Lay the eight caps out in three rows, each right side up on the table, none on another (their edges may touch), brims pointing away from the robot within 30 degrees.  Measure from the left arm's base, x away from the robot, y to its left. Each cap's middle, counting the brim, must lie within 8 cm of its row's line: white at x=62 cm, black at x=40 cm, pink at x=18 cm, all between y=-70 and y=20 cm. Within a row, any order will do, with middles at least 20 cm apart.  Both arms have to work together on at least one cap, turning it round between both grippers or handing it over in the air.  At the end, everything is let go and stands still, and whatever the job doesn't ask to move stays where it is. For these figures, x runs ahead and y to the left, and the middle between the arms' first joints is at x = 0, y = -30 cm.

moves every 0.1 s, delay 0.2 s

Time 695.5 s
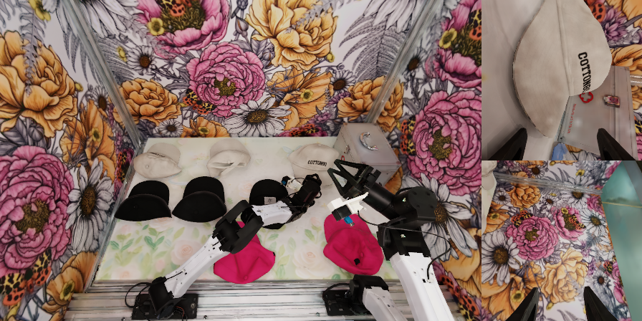C550 R556622348426483565505402480048 L574709397549531581517405526070

L499503500
L499504500
L499503500
L500503499
L500503499
L500503499
L499503500
L499503500
L499503500
L500503499
L500505500
L501507501
L501507503
L503508504
L503508504
L503508504498501502500
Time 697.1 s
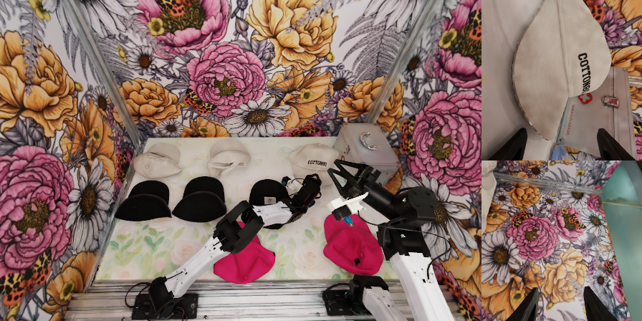C550 R556622348426483565505402480048 L574709397549529582516404525070

L503508504498501503500
L504508504497501503500
L504508505497501503500
L504507506497502503500
L503506507497502503500
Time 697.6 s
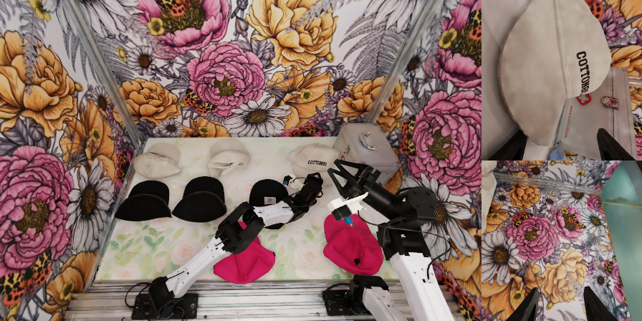C550 R556622348426483565505402480048 L577709399549528582515404524070

L503505508498502503500
L501506507498501503500
L501505507498501503500
L501504507498501503500
L501504506498502503500
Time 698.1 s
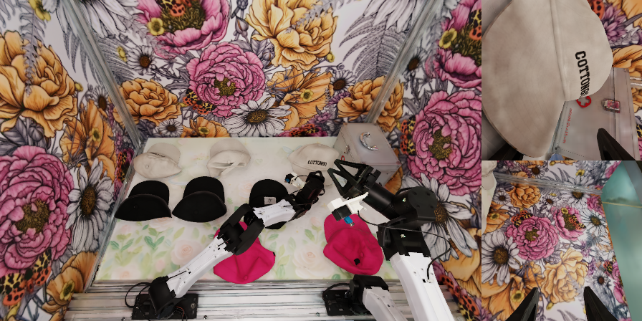C550 R556622348426483565505402480048 L579709401549528582515404524070

L499504504498502503500
L498504503498502503500
L498504503498502503492
L498504503498502503492
L498503503498501502484
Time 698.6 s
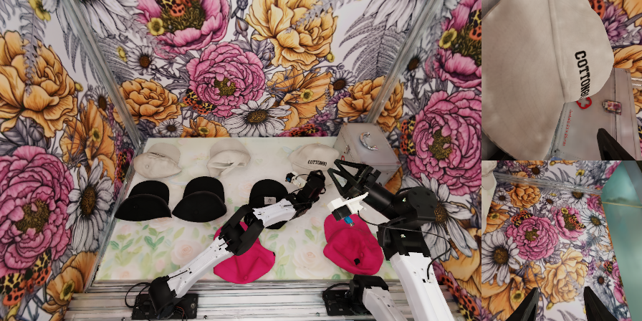C550 R556622348426483565505402480048 L579709402549529582515404525069

L498500503499501501484
L499498502500501500484
L500494501501500499484
L502492500502500499484
L503492499502500499484
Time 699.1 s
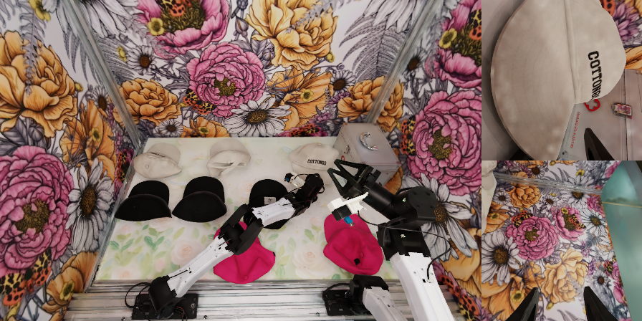C550 R556622348426483565505402480048 L578712403549534580519406528042

L503492499502500498484
L503492499502500498484
L502492499502500498487
L502493500501500498490
L500498499500500500491
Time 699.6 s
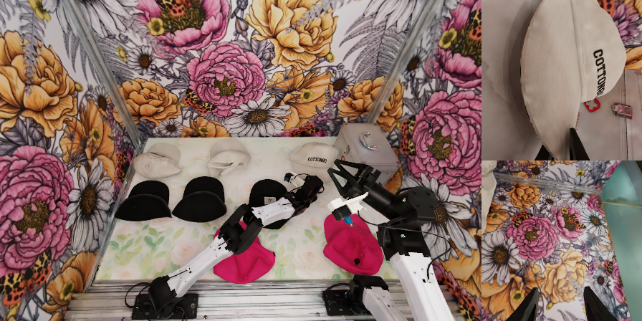C550 R556622348426483565505402480048 L578711403549533581518405527014

L499502498499500502492
L499503498499500502495
L498503499499500502495
L498503500
L498503499
L499503499
L499503499
L498503499
L498503499
L498503499
L499503499
L499503499
L499503499
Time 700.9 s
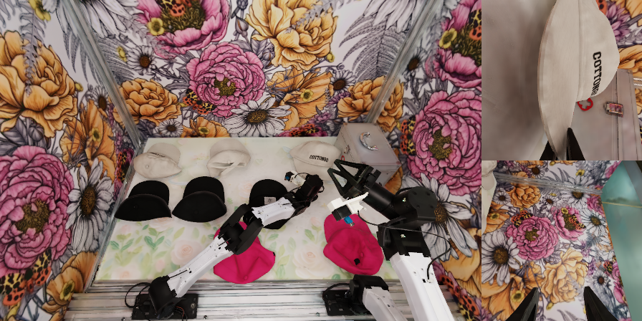C550 R556622348426483565505402480048 L579709404550530581516405525010

L499503500
L499503500
L499503500
L500503499
L496496501
L492489503499499501491
L486478505500498500491
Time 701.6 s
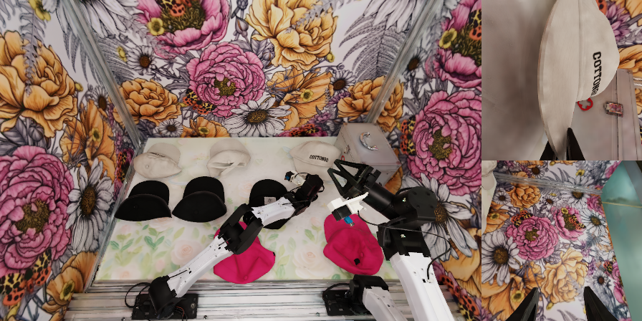C550 R556622348426483565505402480048 L579709403550530581517405525010

L483468507500497499491
L478460510501497498492
L476452514502497496492
L472448516502502496492
L471444516502507497493
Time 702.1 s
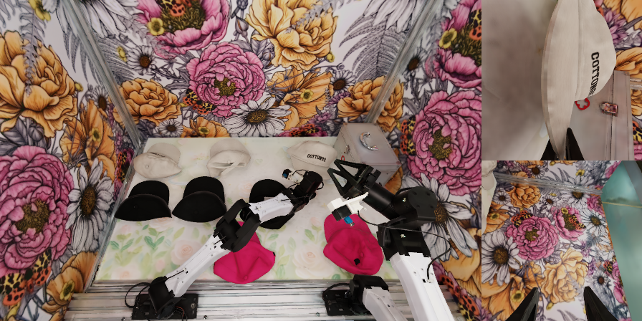C550 R556622348426483565505402480048 L574704402547536580522407529009

L478448513503508496494
L479447511503512496494
L481445508503517495495
R504510510500498499500 L481441505503521495495
R507520521500496498500 L479439506504522494495
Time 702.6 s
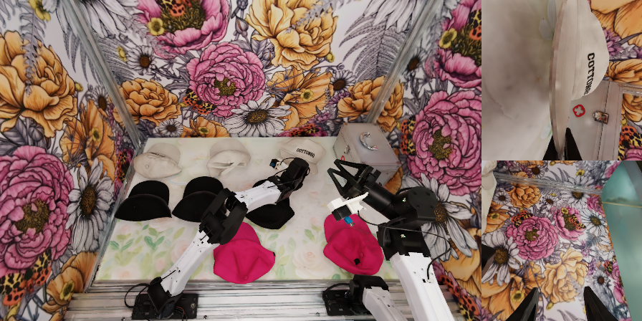C550 R556622348426483565505402480048 L560697406549545575530411533006

R507522522499495498500 L488443506506518492495
R506527523499494498500 L489443505507518490495
R504523519502493497500 L489443503507520489495
R502516513504494497500 L493445503508518489495
R501518515504494497500 L490441505509518487495
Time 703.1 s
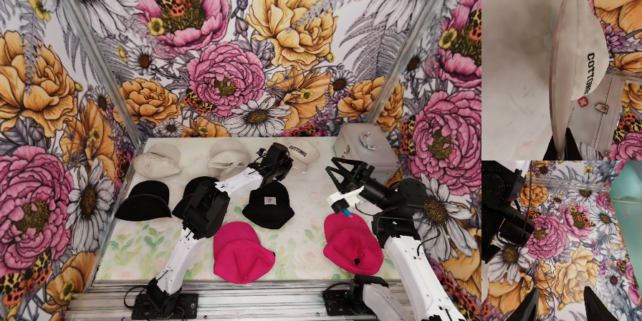C550 R559631357424487564504401485048 L547691407560553560541415535006

R501523518504494497500 L485439507510519486495
R501518515504495497500 L489442505510517486495
R502523518503495497500 L486443506511518486495
R501523518504495496500 L483443505511519485495
R500520516504496496500 L489446503512518486495
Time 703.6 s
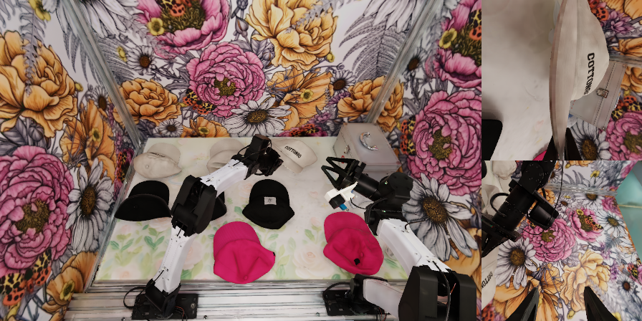C550 R560641366420489559503401486048 L537688407570555545544416533006

R499522518504496496500 L484447503512518485495
R497520520506495496500 L481447503513520483495
R497516518506495496500 L487449502513518484495
R495518521506495496500 L483449503514518483495
R491516520507494496500 L480451502515519482495
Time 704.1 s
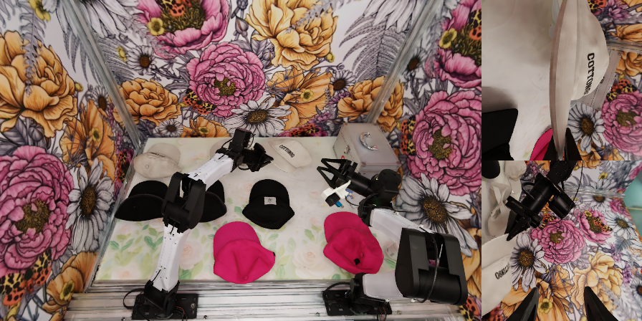C550 R561652375418492556502401489048 L526685407581550531542414528006

R491513518507495496500 L486452501515518483495
R488519519505494496500 L481455501515518482495
R485520520506494496500 L477459501515518481495
R486516518505494497500 L483461501515517483495
R482518517504494497500 L492466501514513486495
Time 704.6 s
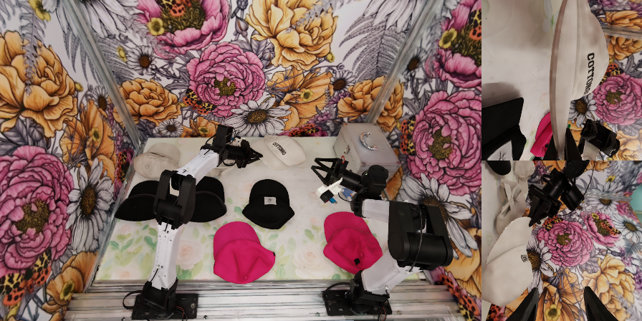C550 R558661383415494552499401487048 L515681408590540520535409522006

R480514515504495497500 L501471501513510489495
R478514516505494497500 L507473502512508491495
R485512512503496498500 L508475503512507492495
R487509510503498498500 L507476505512505492495
R487505507503498498500 L507476506512505492495
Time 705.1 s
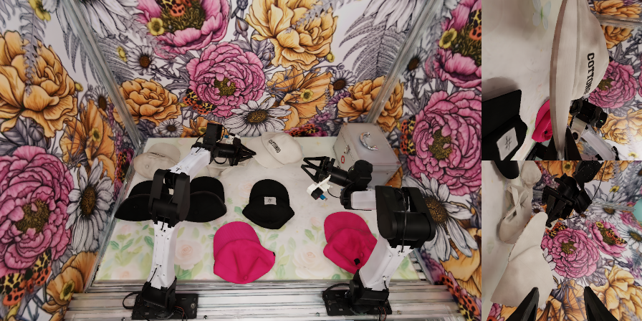C550 R551668389411495545498401485048 L510677407594532514530406518006

R484504508503498498500 L507477507512504493495
R486507508 L505480507511503495495
R488509508 L504486507509501496495
R490509507499499499500 L503493505506500498495
R490508507 L502499504503500499495
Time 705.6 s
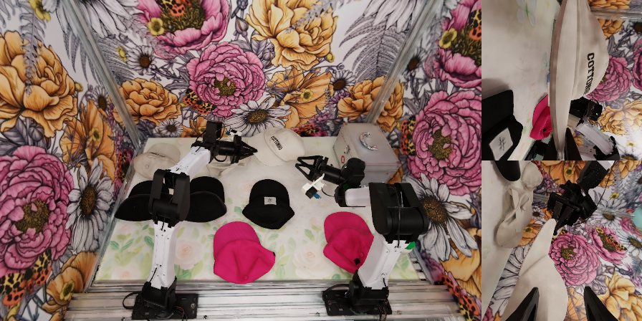C550 R547669391410495543497402482048 L511672407596526512525404511006

R490508507 L501502502
R491508507499499499500 L500503502
R493508506 L500501501
R496507505
R497507504 L500498500
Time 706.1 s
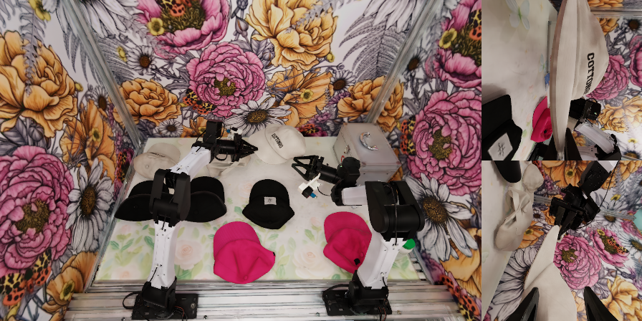C550 R544670392409495541497402482048 L511672409596524512524403507006

R497506503 L500498500
R497506503
R497506503
R498506503
R499504502
hold
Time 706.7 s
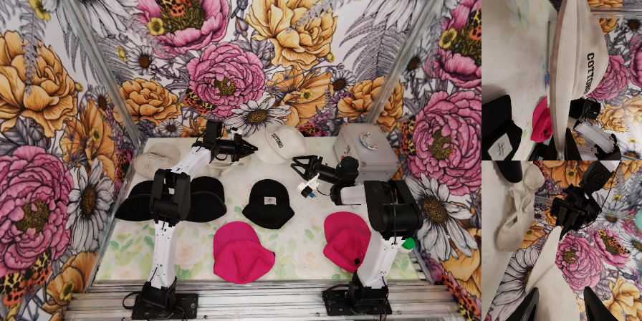C550 R543671393409496541496402482048 L511672409596524512524403507006

hold
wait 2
R497499501 L501498501499499497495
R495499502 L503497501498499493495
R493500502 L504497501498499490495
R493501503500499501500 L504499499497500489495
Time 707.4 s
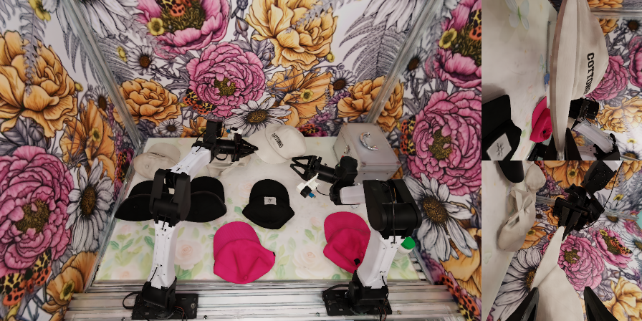C550 R542672393409496541496402482048 L512671409596523513523403508006

R491502504 L504496499498501489495
R488501506500499502500 L504493499499502489495
R482498507500498502500 L503497498500502492495
R479496508 L501503498499502495495
R483495507 L500509498
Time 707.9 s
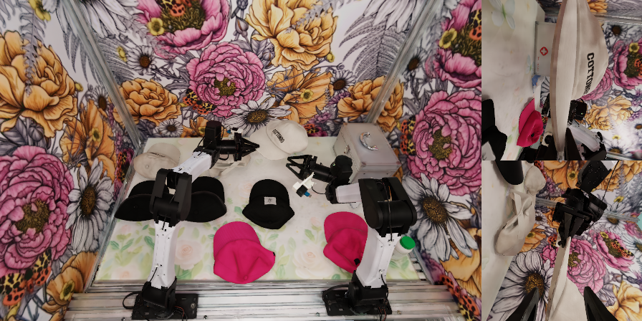C550 R538672395408496540497402482048 L513668410598512514511401510006

R486497506 L500513498
R490500507498500501500 L500515498
R490501507 L499516499
R491502506 L499515499
R494502504 L500510500
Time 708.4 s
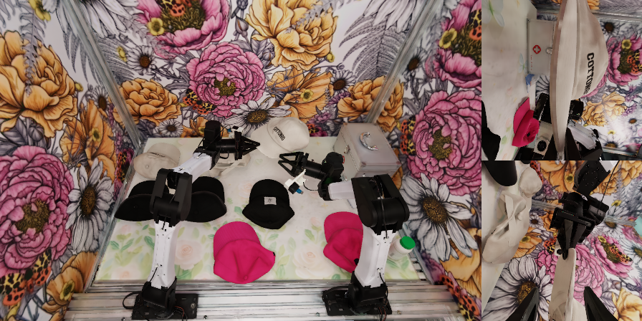C550 R531671397407494537498402480048 L513667410599508512507401509006

R495501504 L500503500
R495501504498500500500 L499498500
R493501504 L499496500
R493501503 L499497500
R496502502 L499498500
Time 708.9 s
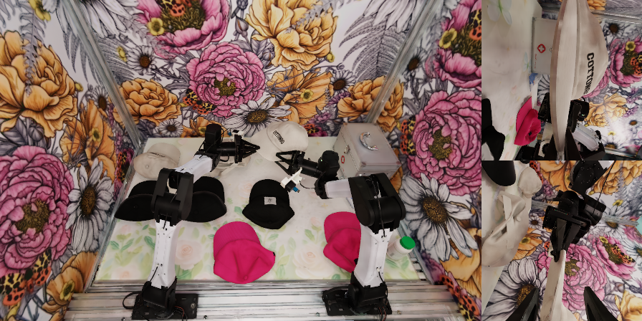C550 R528671398407495537498402481048 L513671409599509512508401512006

R499503502 L500498500
R501502502499500500492 L500498500
R501502502500500500492 L500498500
R501501501500500500484 L500498500
R501500500500500500484 L499498500
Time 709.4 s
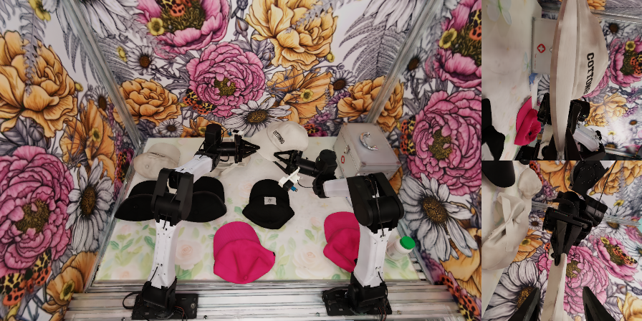C550 R526671399407495537498402482043 L513671409599509512508401512006

R501500500500500500484 L500498500
R501499500500500500484 L500498500
R501499500500500500486
R501497499501500501489
R500498499501500500491
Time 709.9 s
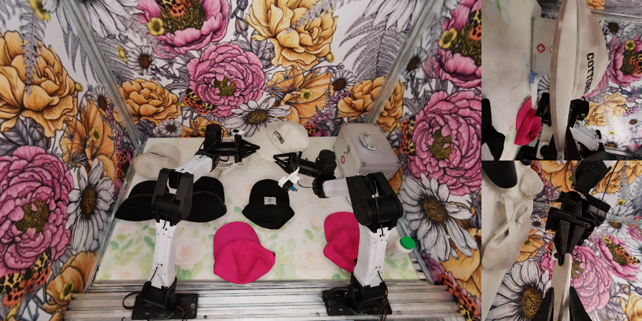C550 R526672399407496537498401483015 L513670409599509512508401511006

R500499500501500500491
R500501500501500499492
R500501500501500499495
hold
hold
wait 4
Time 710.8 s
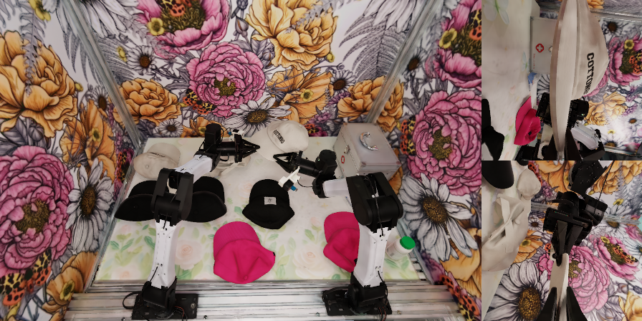C550 R526671399407495536499401484011 L513670409599508511507401511006

hold
hold
hold
hold
hold
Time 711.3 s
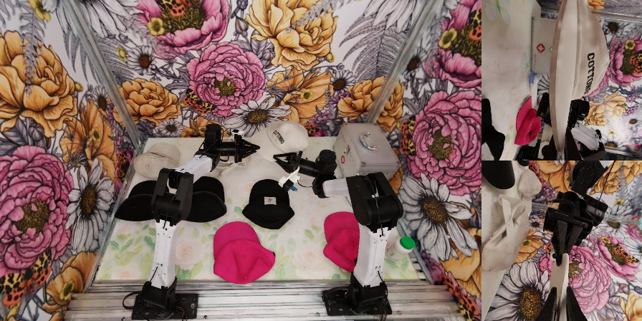C550 R526671399407495536499401484011 L513670409599509512508401511006

L500499499500500500540
L500499499499499500540
R501500500498500501494 L500495499501500499530
R501497499497500503495 L500492500503500498500
R500496499497500503500 L500492499503500498500
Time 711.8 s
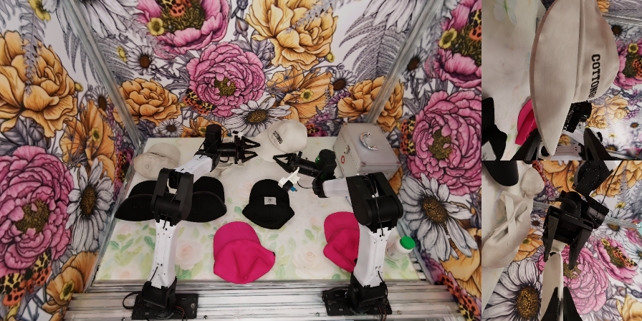C550 R526672399407496536496402480005 L513672409599511512509401514045

R500495499497500503500 L500493499503500498500
R500496499498500503496 L500494499
R501496499 L500497500
R503496499 L488499499499499500500
R505497500 L475501497499497500500
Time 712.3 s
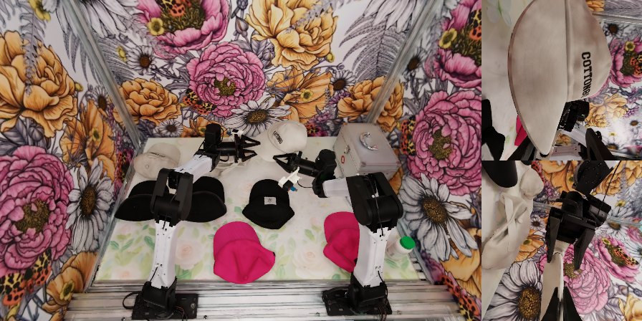C550 R526672399407496536498402482005 L513670410599509513508401511048

R506497499 L463498498499495500500
R507497499 L454492503500493500500
R508496499 L453489507502493500500
R508495502498503500496 L455487508502493500500
R507493505495507501496 L458488508501493501500
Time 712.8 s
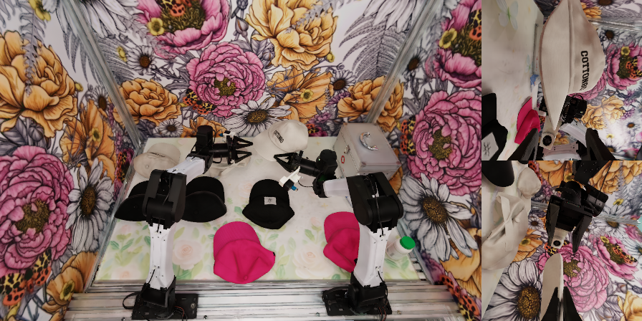C550 R527671399407494537499402483005 L504669409598510519507401513048

R507492509493510502496 L459489508500492501500
R506490508494510501496 L468494506499494501500
R506489510494511501496 L466496505499493501500
R507491512493513502496 L464497506498492501500
R508492514492515502496 L457496507498490502500
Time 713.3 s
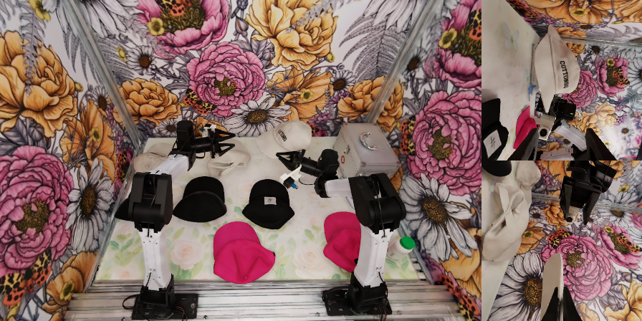C550 R530670402411495545499401488005 L488661412595508530506401509048

R506494511493512501496 L464496507498492501500
R505494510493512501496 L463495506498491502500
R504494511493512501496 L462496504498491502500
R505493512492514502496 L457496504497489502500
R504492510494511501496 L463498504497491501500
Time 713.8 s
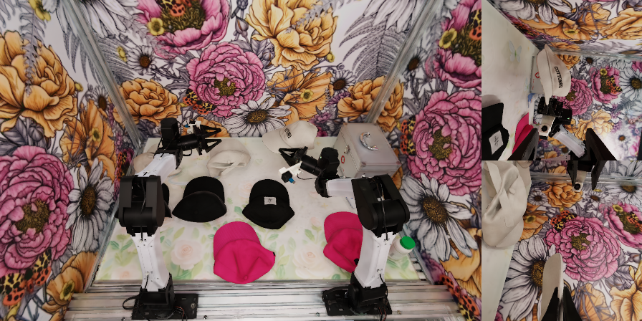C550 R533670408419498559500400497005 L475656414591508540505401509048

R505491511494512501496 L462498503498490501500
R505490512495512501496 L462498501497490501500
R505488514494514501496 L456497500497489501500
R503485512497511501496 L462497501497490501500
R506483516496515502496 L476501501498493501500
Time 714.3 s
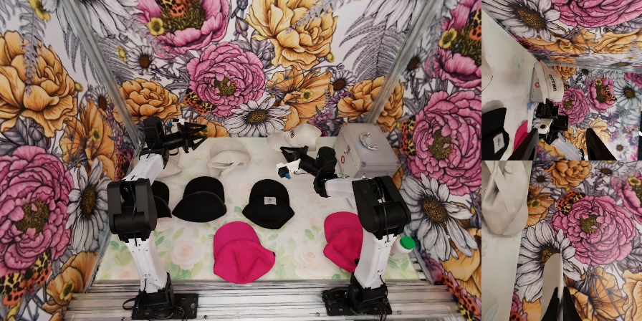C550 R535672412429505571501400508005 L461651415586509550505400509048

R509483521495518502496 L491508501497497501500
R511484525493522502496 L496512502496499501500
R512485527493524501496 L497512502496499501500
R514490527492526500496 L497511502497499501500
R516495526492527500496 L497510502497499500500
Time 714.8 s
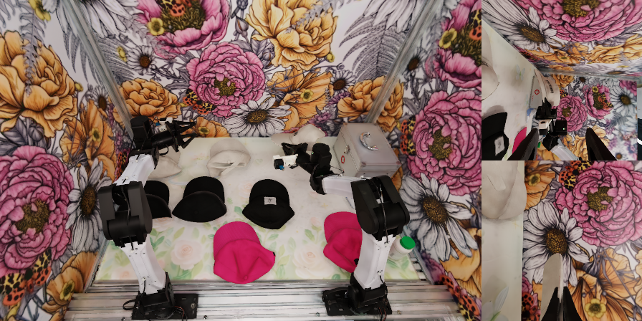C550 R538672420445511583505402517005 L453649414582509556505400508048

R517502526491528499496 L498509502
R517509527490528499496 L499508502
R517517527490528498496 L499508502
R518523525489528497496 L499507502
R518524523490529496496 L500506502
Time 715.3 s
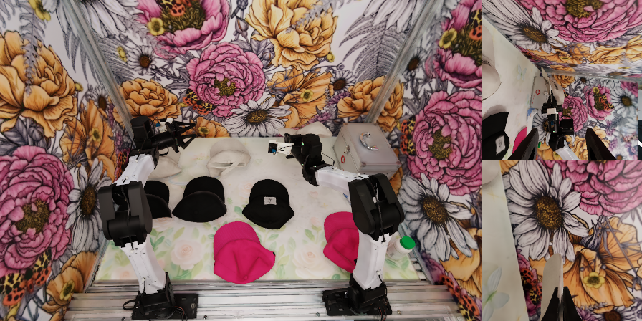C550 R542669430474518595512403521005 L453649414582510557505401510048

R518521521491529496496 L500506502
R517520519493529495496 L500505502
R518521517493529494496 L499505502
R518524515494529493496 L500504501
R518526513494529492496 L500503501
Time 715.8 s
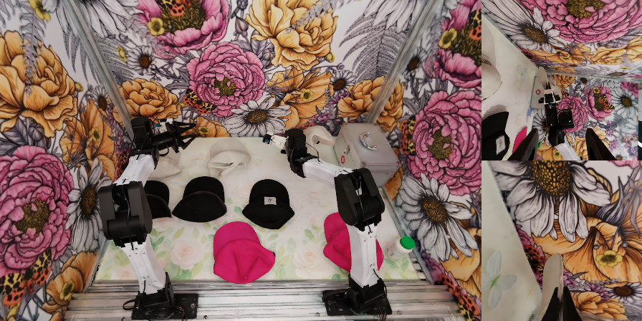C550 R547676439507526596517405525005 L453650414582510557505401510048

R514520506495521493496
R513519502496519493496
R511516501497518493496
R509513504498518493496
R505512501498513494496
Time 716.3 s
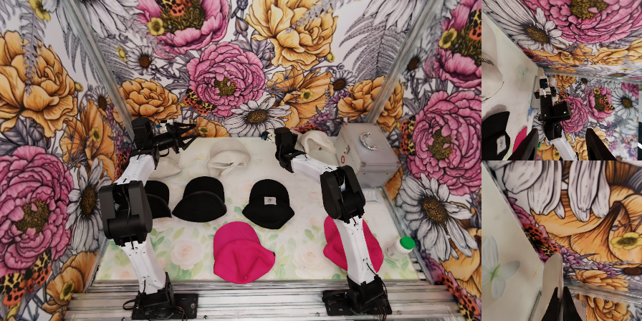C550 R552683444536528589518404523005 L452651415582511557505401511048

R505513498497511494496
R505512498497510494496
R504511500498510495496
R503512500498510494496
R502514498497510494496
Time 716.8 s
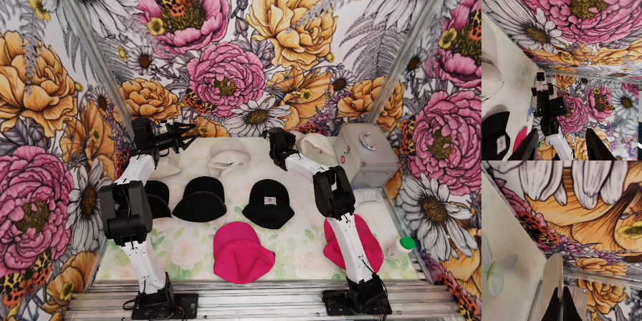C550 R555686446550526583517403520005 L452651415582511557505401511048

R501513498497509494496
R500510497497506495496
R500507496497504496496
R500505497497503497496
R499504498497502497496
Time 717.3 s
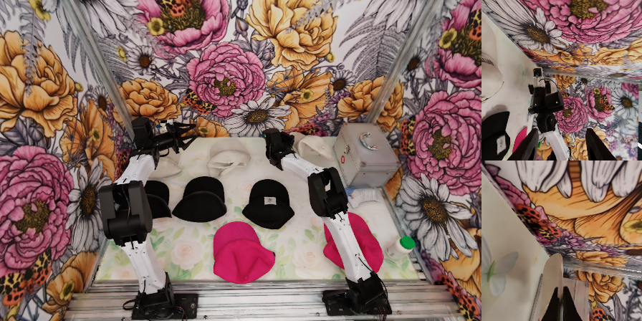C550 R556689447558523578516403518005 L452651415582511557505401511048

R498504498497501497496
R498506498497500497496
R498506498497500498496
R499505499
R500503500
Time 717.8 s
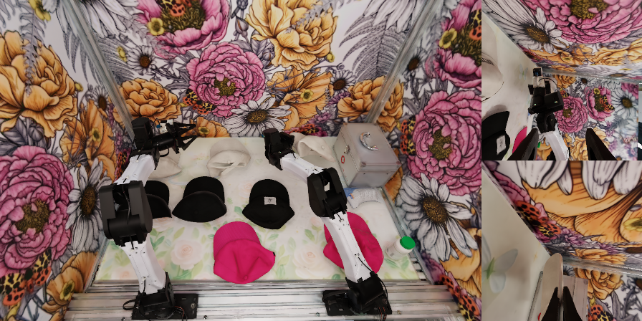C550 R556689446560523576514403518005 L452651415582511557505401511048

hold
R501497501
R501496501
R501497501
R500497501
R501497501
R501498500
hold
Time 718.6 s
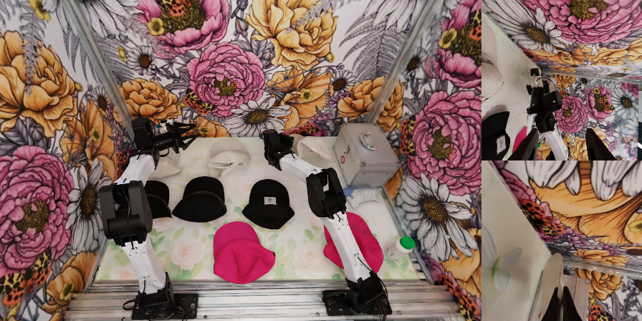C550 R555690446561524576513403520005 L452651415582510557505401511048

hold
R500512499499501501508
R499524499498502502500
R496534498496502503500
R494542496495503504500
R494534494496502503500
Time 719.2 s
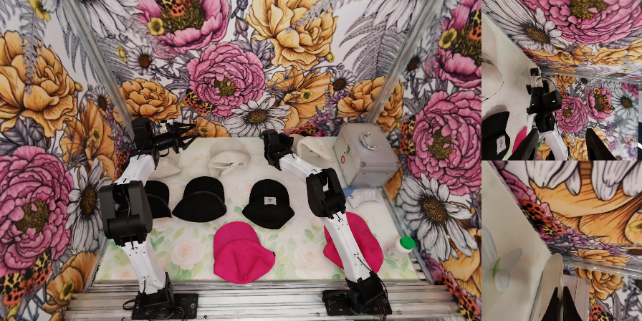C550 R555692446561525575514403520005 L452651415582510557505401511048

R491528492496502504500
R489521492497502504500
R490518493498502504500
R491523492496502503500
R493528492495502502500
